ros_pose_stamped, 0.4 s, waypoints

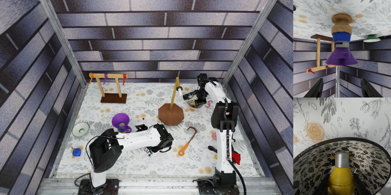R 514 -297 48, 14 0 -99, 99 -1 14, 39. L 238 135 160, 62 61 -49, -70 71 0, 60. Camera -120 59 893, 63 0 -78, 0 -100 0
right_pose: {position: {x: 0.5139, y: -0.2965, z: 0.0476}, orientation: {x: 0.709, y: 0.701, z: 0.050, w: 0.052}}
right_gripper: {position: 0.0388}
left_pose: {position: {x: 0.2378, y: 0.1346, z: 0.1599}, orientation: {x: -0.326, y: 0.798, z: 0.192, w: 0.469}}
left_gripper: {position: 0.0604}

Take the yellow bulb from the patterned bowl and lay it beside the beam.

right_pose: {position: {x: 0.5106, y: -0.2956, z: 0.1100}, orientation: {x: 0.734, y: 0.674, z: 0.060, w: 0.058}}
right_gripper: {position: 0.0000}
left_pose: {position: {x: 0.2377, y: 0.1348, z: 0.1599}, orientation: {x: -0.326, y: 0.798, z: 0.192, w: 0.469}}
left_gripper: {position: 0.0614}
